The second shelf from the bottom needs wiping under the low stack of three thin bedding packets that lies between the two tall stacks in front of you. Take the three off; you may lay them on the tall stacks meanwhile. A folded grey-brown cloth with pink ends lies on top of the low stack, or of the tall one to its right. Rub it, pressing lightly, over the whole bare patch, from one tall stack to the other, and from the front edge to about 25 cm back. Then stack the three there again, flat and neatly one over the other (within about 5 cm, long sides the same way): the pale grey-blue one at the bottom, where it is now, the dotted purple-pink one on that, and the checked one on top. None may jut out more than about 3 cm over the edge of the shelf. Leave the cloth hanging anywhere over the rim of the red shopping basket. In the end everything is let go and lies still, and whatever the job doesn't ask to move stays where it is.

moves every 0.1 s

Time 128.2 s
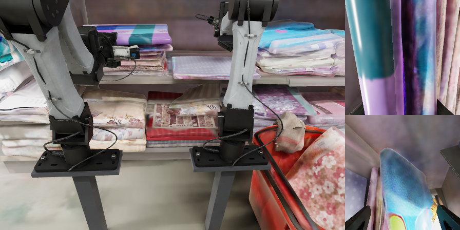C533 R571552491556513582532406493088 L447554443517491598506600508066

R519512510489521465481
R521506513490518470491
R520500516492516473500
R519500518493514475500
R517503519492513477500
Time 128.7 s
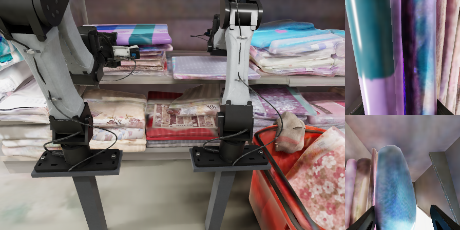C533 R576554500569492572496400492075 L447554443517491598506600508066

R514505511492510484500
R511503503493508490500
R510497497496506494500
R509494497499505497500
R509497497499505498500
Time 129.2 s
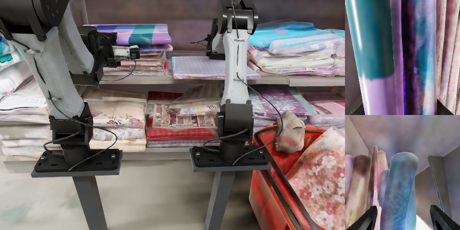C533 R578555502571488570485401499075 L447554443517491598506600508066

R509497497499505499500
R507499497499504499500
R505501498
R503502499
R503502500
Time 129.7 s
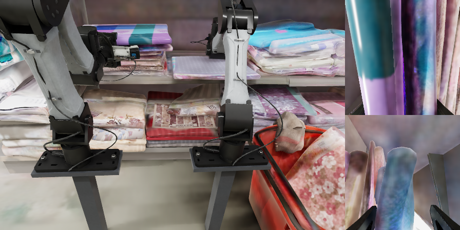C533 R578554502573488568484401500075 L447554443517491598506600508066

R502501500
hold
hold
hold
R501500500500500500460
R501500500500500500460
